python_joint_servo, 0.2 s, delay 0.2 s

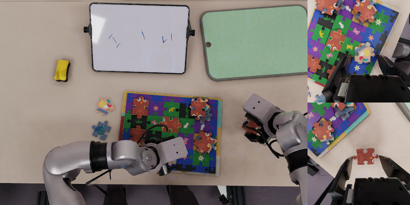R joints -73 -82 77 13 45 39 54, 283 -279 46, 17 22 -96, 76 -65 -1, 67. L joints -78 39 -72 -21 -98 61 26, 205 -31 29, 13 -41 -90, -96 -30 0, 67. Camera 151 -1 859, 24 0 -97, -2 -100 -1
right.servo_j([-1.279, -1.426, 1.339, 0.219, 0.780, 0.684, 0.938])
right.gripper.move(0.067)
left.servo_j([-1.356, 0.675, -1.252, -0.368, -1.713, 1.067, 0.459])
left.gripper.move(0.067)

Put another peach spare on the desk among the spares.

right.gripper.move(0.061)
left.servo_j([-1.330, 0.663, -1.270, -0.356, -1.661, 1.059, 0.433])
left.gripper.move(0.068)
